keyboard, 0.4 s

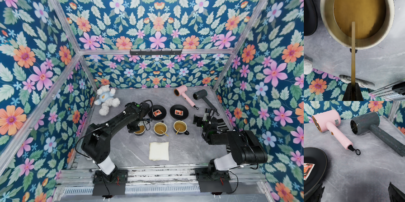R 379 796 503, 8 41 91, 99 3 -10, 96. L -143 743 383, -36 92 12, 31 24 -92, 5. Camera 876, 0 77 64, 100 0 0

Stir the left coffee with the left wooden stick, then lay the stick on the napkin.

L> r6 w15 k5 e13 j5 x5
